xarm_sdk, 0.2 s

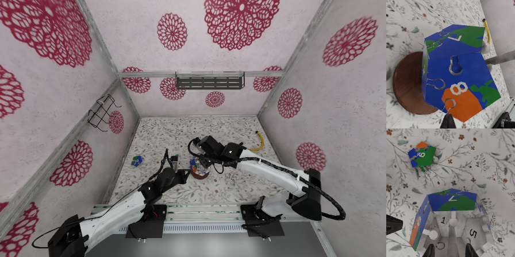R 234 11 192, 37 37 -85, 69 -72 -2, 30. L 186 81 122, 56 -69 -46, -22 -66 72, 0. Camera -56 59 799, 64 0 -77, 0 -100 0
right.set_servo_cartesian([234.5, 10.5, 192.3, -178.9, -31.4, 43.3])
right.set_gripper_position(272)
left.set_servo_cartesian([186.2, 81.3, 122.5, 122.5, -31.3, 20.6])
left.set_gripper_position(0)

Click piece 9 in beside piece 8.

right.set_servo_cartesian([227.9, 2.8, 212.3, -179.3, -31.8, 43.7])
right.set_gripper_position(275)
left.set_servo_cartesian([186.1, 81.2, 122.3, 122.5, -31.3, 20.6])
